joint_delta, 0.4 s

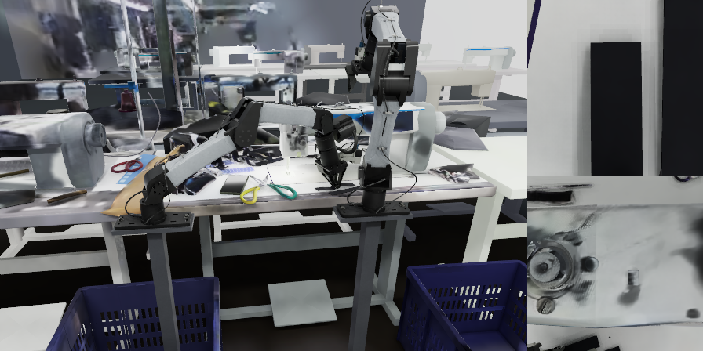R joints -12 76 98 -84 -5 -11, 272 -349 311, 49 0 -87, 2 -100 1, 85. L joints -73 154 144 -61 0 0, 173 -249 17, 10 -29 -95, -95 -30 0, 20. Camera -914 86 510, 92 -8 -38, -9 -100 -1

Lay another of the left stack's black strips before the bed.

R500500500500500500501 L500495494500500500514
